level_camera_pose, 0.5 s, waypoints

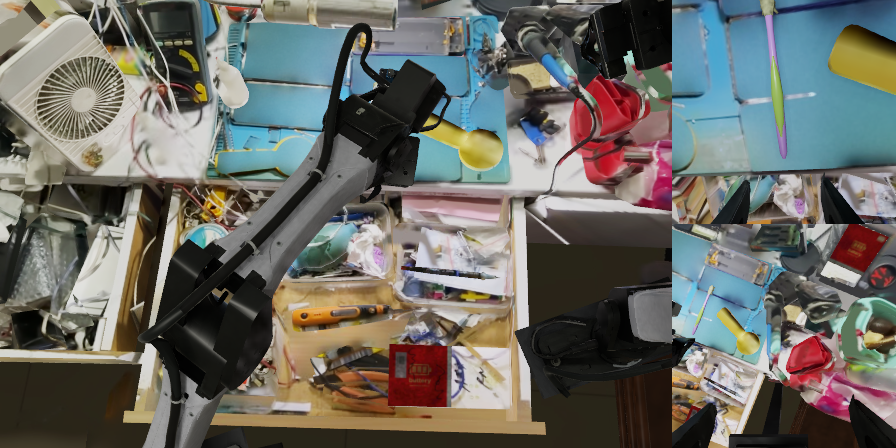R 252 563 372, -16 88 44, 95 2 31, 92. L -17 811 347, -3 95 32, 99 8 -15, 48. Camera 863, -9 95 30, 100 9 0
R563641343484588544595502531092 L496703337497595532599508485048

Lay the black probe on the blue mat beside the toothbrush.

L504695319530593522561500421047
